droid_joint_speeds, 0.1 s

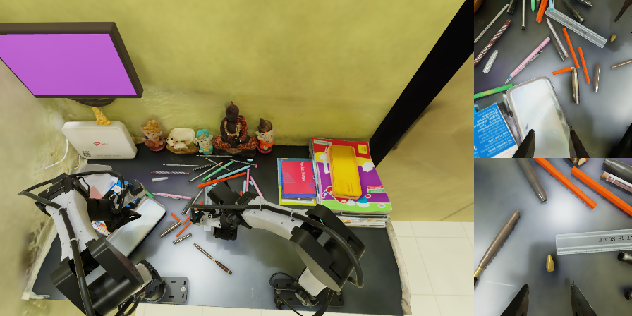R joints 49 92 49 -29 -15 -36, 177 44 43, 0 41 -91, 100 -3 -1, 38. L joints 42 75 58 -79 32 99, 195 290 149, 30 -44 -85, -82 -58 1, 31. Camera -90 -41 906, 53 3 -84, 2 -100 -2

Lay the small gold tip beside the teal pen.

[0.09, 0.28, 0.12, 0.12, -0.05, -0.14, 0.58, 0.00, 0.00, 0.00, 0.00, 0.00, 0.00, 0.66]
